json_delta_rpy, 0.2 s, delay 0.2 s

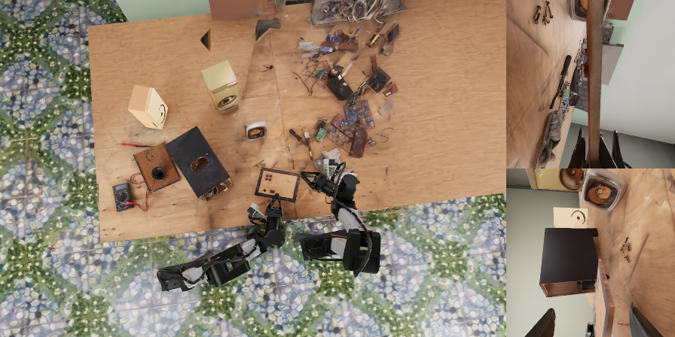R 309 -254 127, 65 73 -21, -9 -20 -98, 58. L 247 -128 99, 93 -36 -7, 14 18 97, 7. Camera 157 -2 1307, 19 -4 -98, -20 -98 0

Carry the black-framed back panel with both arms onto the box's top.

{"right": {"position": {"x": 1.2, "y": 4.6, "z": -0.9}, "rotation": {"roll": -0.2, "pitch": 0.3, "yaw": -0.2}, "grip": 0.65}, "left": {"grip": 0.00}}
